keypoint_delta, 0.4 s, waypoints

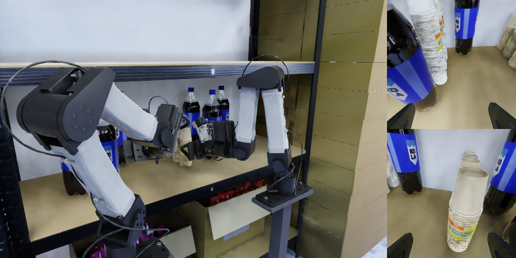R -9 335 995, -68 15 71, 71 -7 70, 91. L -165 276 773, -53 36 77, 83 4 56, 91. Camera 437, 0 26 97, 100 0 0

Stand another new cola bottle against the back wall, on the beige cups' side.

R609489567483481457462487488 L594530594531471513509463535
